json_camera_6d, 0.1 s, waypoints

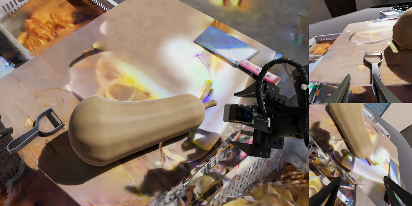R 170 32 735, -66 -2 75, 12 -99 9, 94. L -353 51 831, 68 -39 62, 71 59 -39, 47. Camera 702, -15 -58 -80
{"right": {"position": [0.170, 0.032, 0.735], "rotation": [-0.744, -0.152, -0.651, 0.125, -0.988, 0.088], "gripper": 0.094}, "left": {"position": [-0.353, 0.051, 0.831], "rotation": [0.213, -0.707, -0.674, 0.706, 0.589, -0.394], "gripper": 0.047}}

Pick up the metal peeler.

{"right": {"position": [0.126, 0.022, 0.755], "rotation": [-0.614, 0.101, -0.783, -0.074, -0.995, -0.071], "gripper": 0.094}, "left": {"position": [-0.353, 0.052, 0.830], "rotation": [0.193, -0.715, -0.672, 0.707, 0.576, -0.410], "gripper": 0.047}}
